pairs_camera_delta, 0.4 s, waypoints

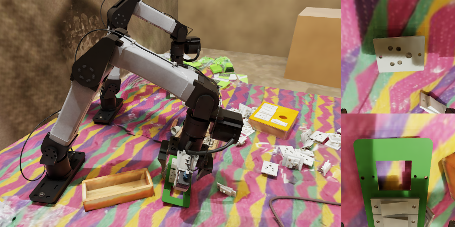R 28 159 689, -20 82 54, -97 -24 0, 92. L 23 -130 1165, -3 87 48, 100 5 -3, 87. Camera 542, 0 -87 -49

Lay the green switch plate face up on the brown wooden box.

R: position x=+0 y=+0 z=+0 rotation rx=+0.0 ry=+0.0 rz=-0.1 | L: position x=+6 y=+6 z=+19 rotation rx=+0.3 ry=-2.9 rz=-3.2 grip=+1
